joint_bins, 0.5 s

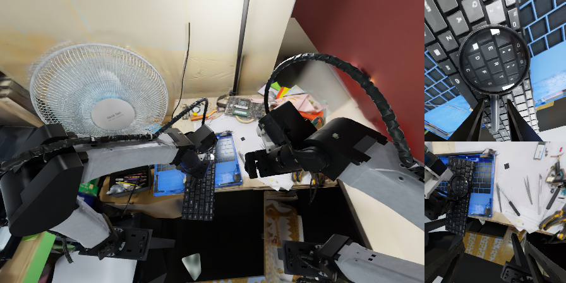R joints 40 76 65 -60 0 25, 219 -128 163, 25 21 -95, 27 -95 -14, 93. L joints -44 104 61 -40 0 -25, 241 76 19, 9 -9 -99, -33 -94 5, 37. Camera 17 -15 623, 51 7 -86, 7 -100 -4

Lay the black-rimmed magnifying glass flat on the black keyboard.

128 128 128 128 128 128 254 131 96 129 100 126 132 105
